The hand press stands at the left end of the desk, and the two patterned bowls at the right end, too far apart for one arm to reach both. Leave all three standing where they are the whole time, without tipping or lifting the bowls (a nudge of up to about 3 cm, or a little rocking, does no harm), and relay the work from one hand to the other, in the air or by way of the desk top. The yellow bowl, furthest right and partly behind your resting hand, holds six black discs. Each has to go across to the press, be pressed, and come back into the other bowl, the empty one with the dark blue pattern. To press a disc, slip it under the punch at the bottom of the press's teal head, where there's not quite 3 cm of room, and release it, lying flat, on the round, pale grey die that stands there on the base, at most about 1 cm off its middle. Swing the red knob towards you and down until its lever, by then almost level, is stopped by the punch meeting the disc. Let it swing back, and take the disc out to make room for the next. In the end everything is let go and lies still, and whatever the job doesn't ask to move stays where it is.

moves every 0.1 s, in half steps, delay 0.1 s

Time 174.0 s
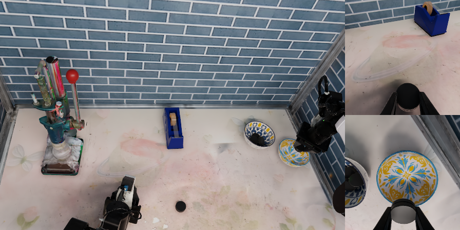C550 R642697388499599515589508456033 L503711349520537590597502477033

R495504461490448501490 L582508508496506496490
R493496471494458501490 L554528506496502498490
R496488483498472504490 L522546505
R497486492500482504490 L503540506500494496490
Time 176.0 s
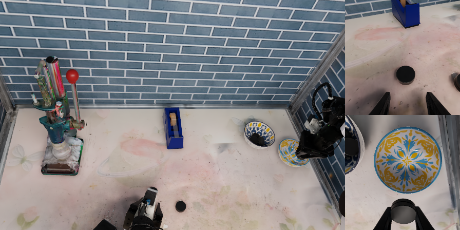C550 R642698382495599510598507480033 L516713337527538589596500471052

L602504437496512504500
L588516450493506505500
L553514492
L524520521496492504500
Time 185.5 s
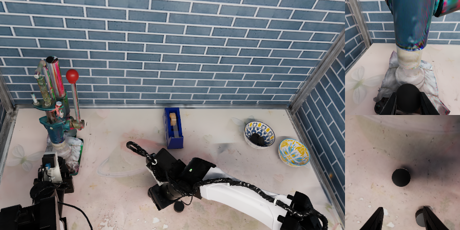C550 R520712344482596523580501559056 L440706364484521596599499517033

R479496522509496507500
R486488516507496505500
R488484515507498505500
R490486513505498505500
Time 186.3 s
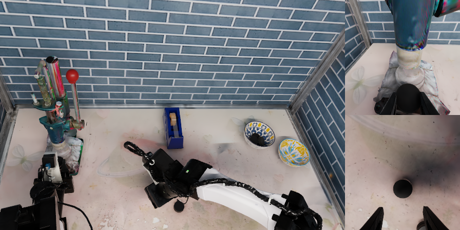C550 R518712347479594526580501561056 L440706364484521596599499517033

hold
hold
R500502496
R500502496
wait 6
R498518500 L501504508
R494532503 L504506519
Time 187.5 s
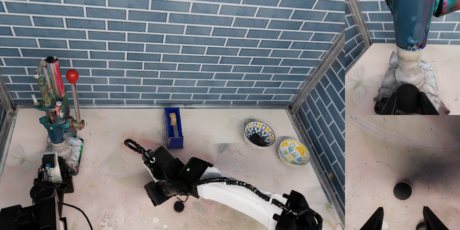C550 R518711347479594527580501561056 L440706364484521596599499517033

R491548509 L503506527
R489560511 L499504526
R488556513 L493498525
R488546513 L489496523
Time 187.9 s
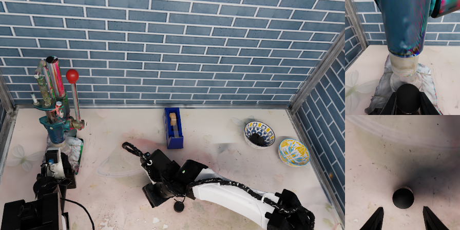C550 R516719348480594526580500561056 L440706369485520597599500515033

R493528511 L489500521
R495514509 L491504521
R497504508 L494512517
R497504506 L494516515
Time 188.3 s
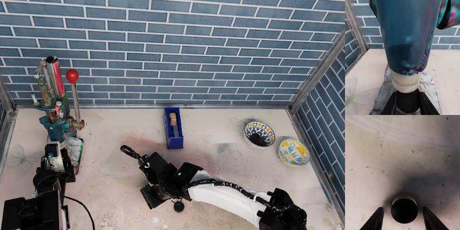C550 R516722349479594526580501560056 L439705373485519597599500515033

R500504504 L494516513
R500504504 L492512513
R500504504 L492506513
R500506500 L493502511
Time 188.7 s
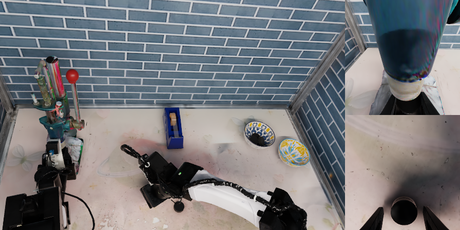C550 R515722350479594527580501560056 L439706375485520597599500515033

R500506498 L495502507
R500506498 L496502504
R502504498
R502504498
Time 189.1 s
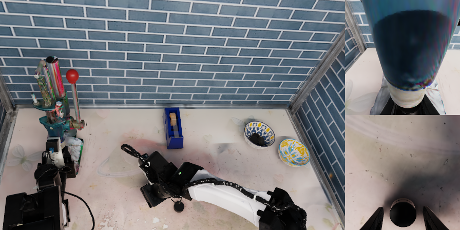C550 R515722350479594527580501560056 L439706376485521597599500516033

hold
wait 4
R502502498500498498464 L498500500500500500518
R500500498500498500464 L498500500500500500518
R500500498500498500482 L500502498500500500513
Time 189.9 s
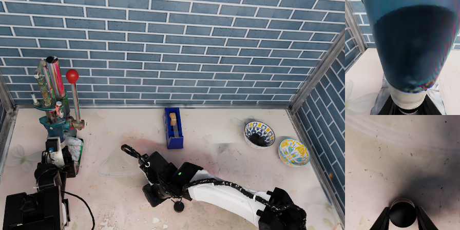C550 R515722350479594526579501561033 L438706377484521597599500516049

R500500500500500500489 L500506496
R500500500500500500489 L500506496
R500500500500500500489 L500504496
R500480500 L504502480
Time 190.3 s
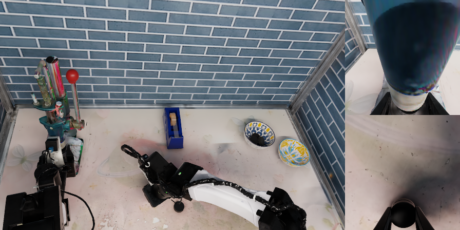C550 R515722350479594526579501561033 L438706377484521597599500516049

R500458500 L508502465
R513420506500504500490 L513496445
R525382511502506500490 L516492433
R568376534504516502490 L522472414
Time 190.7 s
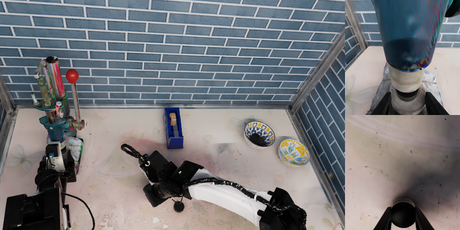C550 R517720350481595524580500561033 L440709370484523596599499517049

R611378549507526505490 L521440404
R644388561507532507490 L524376434510504503500
R656406565507536505490 L527334475512506503500
R647424566507534505490 L532316506510508503500
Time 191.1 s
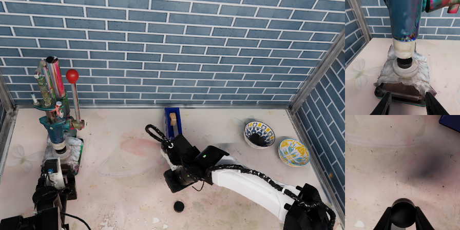C550 R538708359485595528588500547033 L443696358483522596598499517049

R642434563508532503490 L537336512500508500500
R639440565510532503490 L539362515488508497500
R639440569511530505490 L537380510480506496500
R639444571511530505490 L534380506480504496500
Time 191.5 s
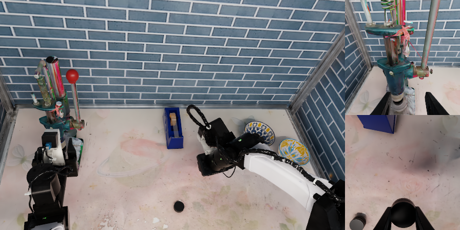C550 R562704370492595530596499529033 L449665362488515598599500512049

R636446576511530505490 L534376504482502496500
R629452582511528505490 L532376506482502496505
R627456583512528503490 L529374509484502496505
R622460591514526504490 L520400533486500496500
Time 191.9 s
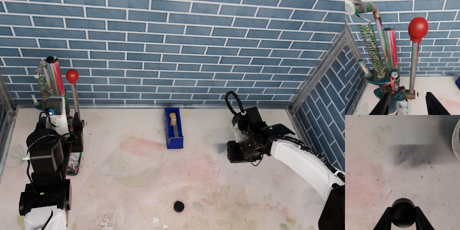C550 R587702382497594533600499510033 L454641367491517598600500509053

R622474593510526503490 L512434556486500496500
R611490580504524500490 L500490583484498496500
R600492570502520500490 L495524592482498496500
R571488549502514500490 L493522574486498496500
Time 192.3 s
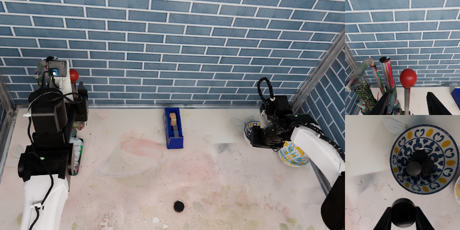C550 R609702397503593536600500493033 L455632380491521597600501509054

R546482536504510500490 L496498552
R520478518 L499480522
R505478511 L502470504
R495478505 L502476496
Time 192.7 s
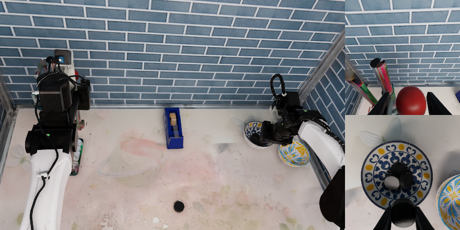C550 R615702400505593536599499488033 L454634387491525597600500509054

R493480505 L502482496
R493478507 L502482496
R493478507 L502482496
R495482507 L502482496
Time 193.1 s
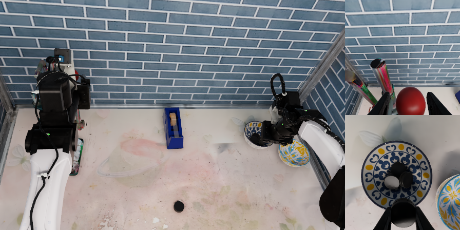C550 R615701401505593537599500488033 L454634387491525596600500509054

R496490504 L502486496
L500488496
L500492496
L500492496
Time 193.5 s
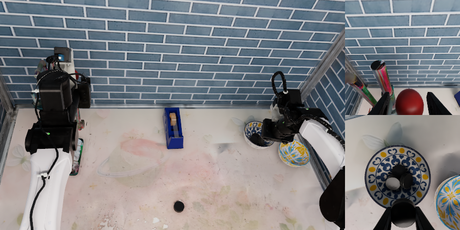C550 R615700401505593537599500488033 L454633387491524597600500509054

L500492496
L500494496
L500494496
L500494496
L500494496
L500494498
L500494498
L500494498
L500494498
hold
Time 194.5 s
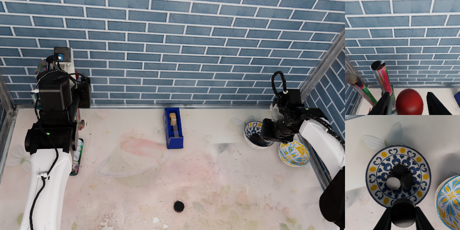C550 R615700401504593537599500489033 L454633387491524597600500509054

hold
hold
hold
L500502500500500500467
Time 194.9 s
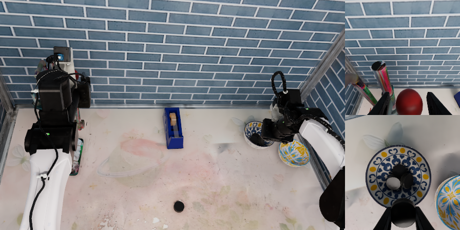C550 R615700401504593537599500489033 L455632387491524597600500509054

L500502500500500500467
L500502500500500500482
L498502500500500500489
L498502500500500500489
